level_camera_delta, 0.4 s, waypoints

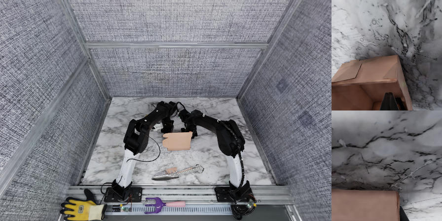R 147 866 455, -5 100 -7, 100 5 6, 22. L 26 819 465, 18 97 -17, 24 12 96, 0. Camera 881, 0 77 64, 100 0 0

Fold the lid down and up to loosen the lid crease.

R501504501501501498501 L504517495496500498500
